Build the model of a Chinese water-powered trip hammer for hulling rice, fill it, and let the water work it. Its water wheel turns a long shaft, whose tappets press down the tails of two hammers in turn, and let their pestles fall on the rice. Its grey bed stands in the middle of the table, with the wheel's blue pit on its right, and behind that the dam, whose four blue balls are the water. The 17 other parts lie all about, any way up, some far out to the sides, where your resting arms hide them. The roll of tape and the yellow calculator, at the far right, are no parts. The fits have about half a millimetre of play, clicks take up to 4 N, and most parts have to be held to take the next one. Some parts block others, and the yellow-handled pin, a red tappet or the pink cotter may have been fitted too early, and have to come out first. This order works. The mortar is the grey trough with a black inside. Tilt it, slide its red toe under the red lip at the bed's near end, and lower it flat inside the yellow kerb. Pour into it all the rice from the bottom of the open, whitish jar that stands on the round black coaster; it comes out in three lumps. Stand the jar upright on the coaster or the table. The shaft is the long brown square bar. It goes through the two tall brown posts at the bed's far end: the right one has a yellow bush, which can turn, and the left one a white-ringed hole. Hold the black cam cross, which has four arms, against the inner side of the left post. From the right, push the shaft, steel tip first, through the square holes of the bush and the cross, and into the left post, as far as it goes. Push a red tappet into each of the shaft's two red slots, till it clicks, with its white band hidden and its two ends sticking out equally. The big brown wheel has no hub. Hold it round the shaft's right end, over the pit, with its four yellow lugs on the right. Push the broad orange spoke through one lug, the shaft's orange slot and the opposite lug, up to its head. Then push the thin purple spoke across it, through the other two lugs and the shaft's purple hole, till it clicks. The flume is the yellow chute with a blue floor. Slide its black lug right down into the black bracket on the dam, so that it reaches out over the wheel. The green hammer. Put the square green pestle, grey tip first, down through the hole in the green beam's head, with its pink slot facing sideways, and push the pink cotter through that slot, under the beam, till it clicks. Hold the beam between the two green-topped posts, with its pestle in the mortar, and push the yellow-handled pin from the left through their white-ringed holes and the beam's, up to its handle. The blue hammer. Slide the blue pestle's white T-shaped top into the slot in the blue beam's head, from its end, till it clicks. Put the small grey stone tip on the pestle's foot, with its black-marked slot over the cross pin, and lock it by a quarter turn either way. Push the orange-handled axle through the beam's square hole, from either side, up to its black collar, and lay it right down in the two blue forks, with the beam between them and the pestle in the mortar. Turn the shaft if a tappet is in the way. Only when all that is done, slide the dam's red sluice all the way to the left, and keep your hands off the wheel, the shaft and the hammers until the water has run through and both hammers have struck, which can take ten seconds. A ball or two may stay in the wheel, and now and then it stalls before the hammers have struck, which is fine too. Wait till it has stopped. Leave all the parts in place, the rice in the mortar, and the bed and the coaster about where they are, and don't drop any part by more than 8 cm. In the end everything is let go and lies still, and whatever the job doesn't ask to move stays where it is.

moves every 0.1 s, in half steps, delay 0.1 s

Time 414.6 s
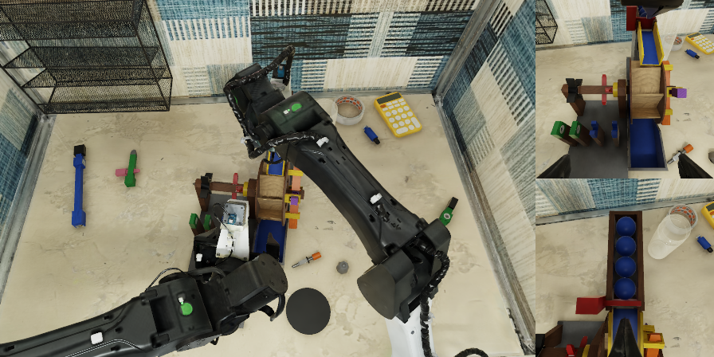C561 R505650362508579560599500487000 L487657309510556582599500488094

R494512504504500501500
R494510504
R495508502
R495504502
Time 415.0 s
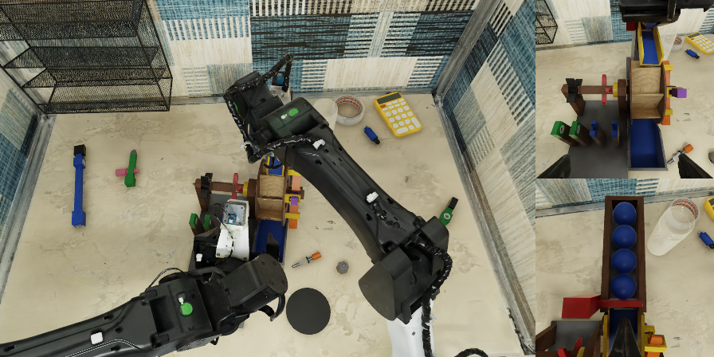C561 R505655362509580559599498487000 L487657309510556582599500488094

R495504502503500503500
R495500502
R494502504
R495508502
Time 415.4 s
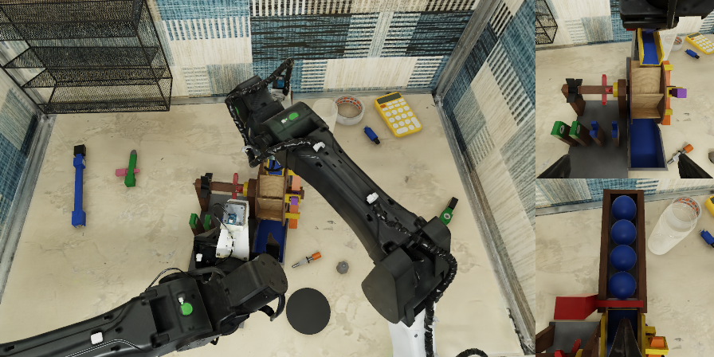C561 R505656362509580559599499487000 L487657309510556582599500488094

R496512500
R496512500500500500500
R496510499
R497516497
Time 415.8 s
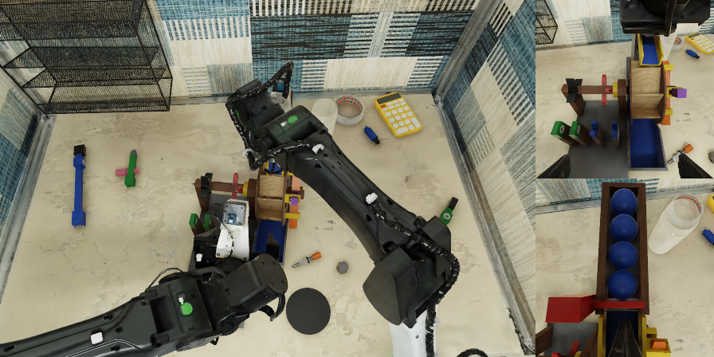C561 R505658361509580559599499487000 L487657309510556582599500488094

R497516497
R497516497
R497516497
R497516497
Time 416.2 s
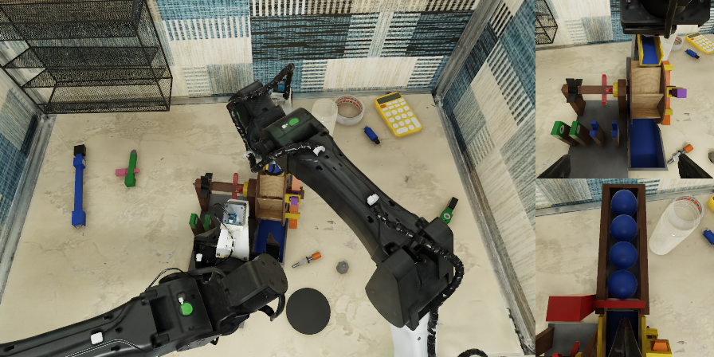C561 R505658361508579561599500487000 L487657309510556582599500488094

R497514497
R497514497494498498500
R499514497494498498500
R499514497
R497514497
R498514499
R498514499
R499512497
R498512499
R498512499
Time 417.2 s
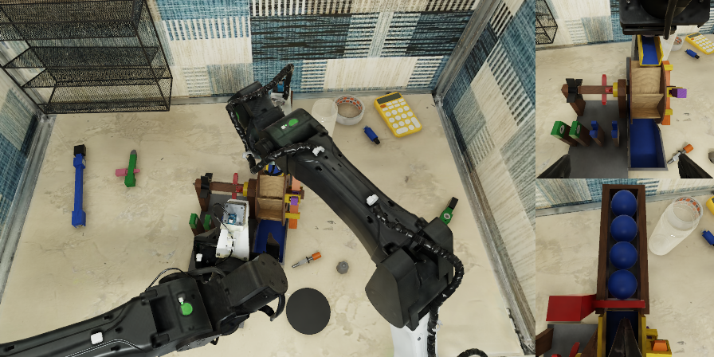C561 R505658361509579561599499487000 L487657309510556582599500488094

R498510499
R499512497
R498510499
R502498494496500499500 L474514512488500504487
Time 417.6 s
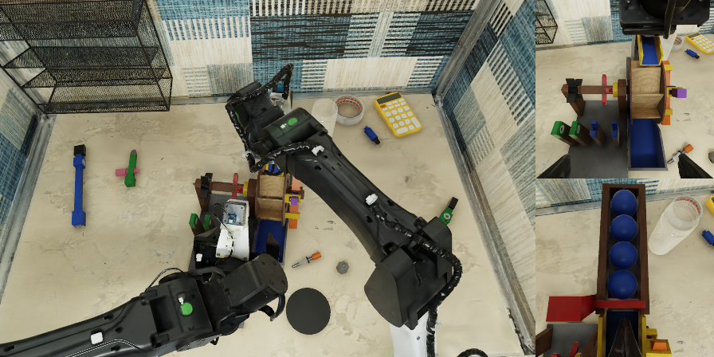C561 R505658361509579561599499487000 L487657309510556582599500488094

R505486487495502496500 L450526524478500509487
R505484487 L449528524478502509493
R502464482500502500500 L437526526475500510480
R497446480503500503500 L434524523475502510480
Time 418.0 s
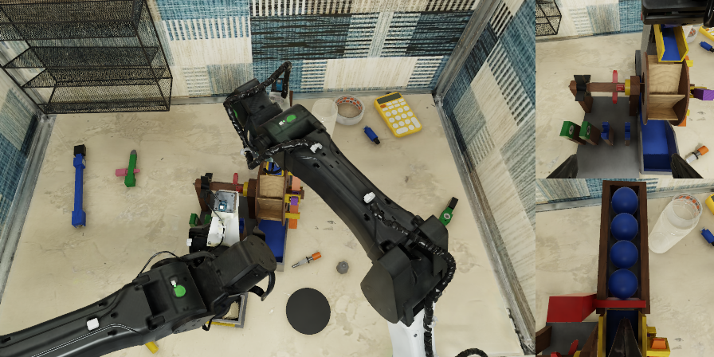C561 R505658361510581558599497488000 L482660313507563578600502490077

R494426481509500505500 L426528528472502511490
R496426492514502507500 L441522521478502509500
R501426485516496514514 L444520518478502507481
R505426474516490521509 L442520519478502507481
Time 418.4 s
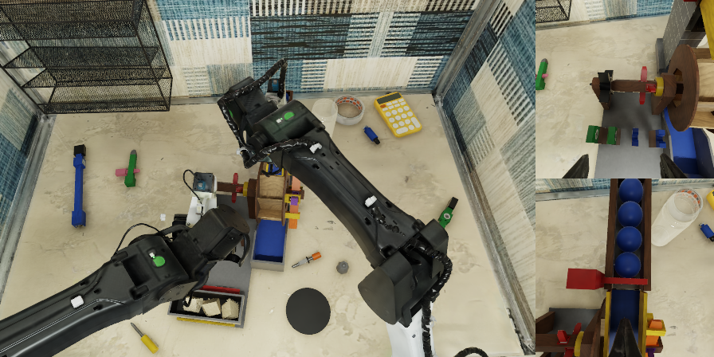C561 R504655357509583555599495490001 L471664319501571570600505494058

R508414462520482527506 L432520528476500508491
R505396476526484527500 L444512524481500506500
R505392476529482530508 L452510527482502504500
R505402476528480529508 L453512534482502502500
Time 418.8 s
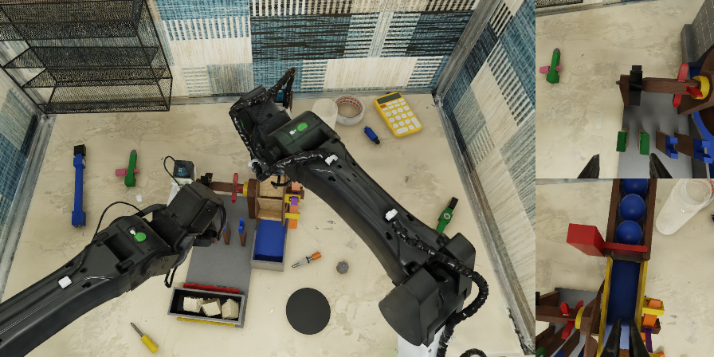C561 R504654350499585553600502498010 L460667324496578563600508497044

R510418467526478529500 L445518546480502501500
R509418482524484526500 L455518536482502502500
R506412483528482527509 L462524533481504499500
R506412479528480529509 L462526535482506498500
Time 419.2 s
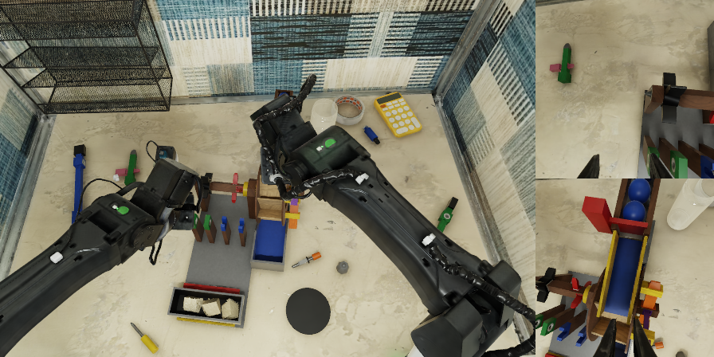C561 R506651343487584552599510508018 L450669330493583556600509500044

R511416466528478529500 L452532542481504495500
R506414477526482527500 L457526535484502496500
R504412478528482527508 L462528535485504494500
R505416476528480529508 L463528537484506492500
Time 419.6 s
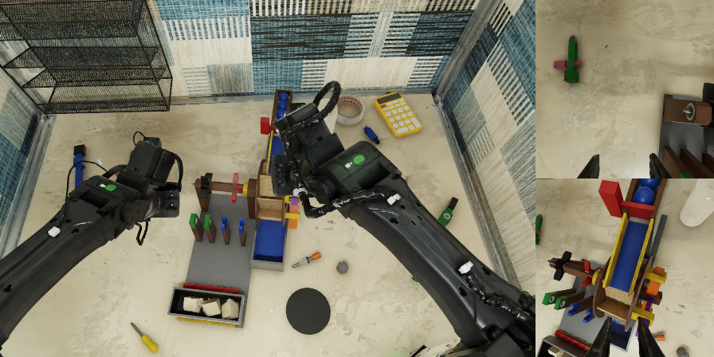C561 R508648336474582551596519518026 L441674336492587548600508502044

R511424466526478529505 L456534543482504491500
R510422474526482527500 L461530537486502493500
R504416472528480527500 L461532530484504492500
R501420468528476529500 L459534530482504491500
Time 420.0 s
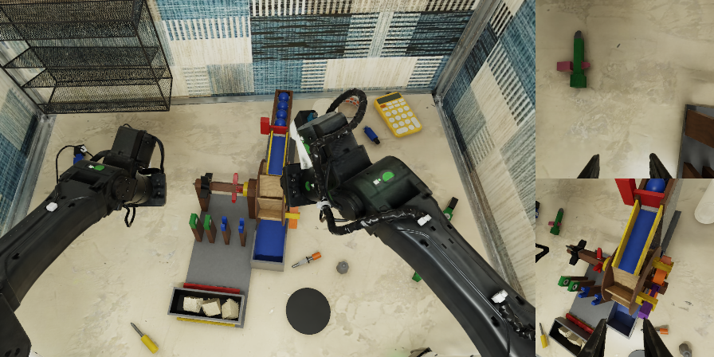C561 R510646330462579548592527527033 L433680342493591541600506503044

R505424459525474531500 L447538538477502492500
R505426470526478527500 L455532528481502493500
R505426476527484525500 L459534525481502493500
R507430481528488521500 L459534525482502491500
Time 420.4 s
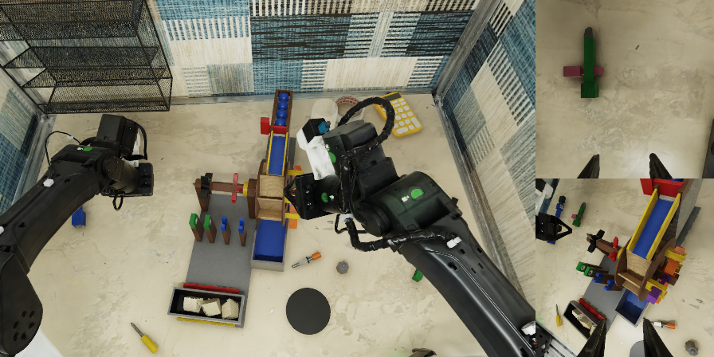C561 R511643323450575544586536536033 L425685349495594533600503506044

R513434483527490519500 L456536533482502491500
R513434488527492519500 L454534528482500491500
R510436495527496514500 L465528519484500492500
R504442500526498512500 L477520515488502493500
